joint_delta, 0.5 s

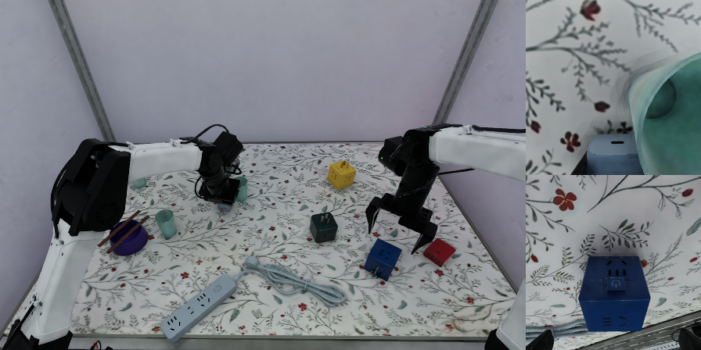R joints 19 104 79 -75 -12 53, 265 -274 90, -21 14 -97, -58 -82 0, 94. L joints -33 133 106 -45 -6 -17, 448 133 22, 32 -8 -94, -25 -97 0, 38. Camera -162 1 650, 76 3 -65, 2 -100 -2

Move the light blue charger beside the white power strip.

L498426642287520553486
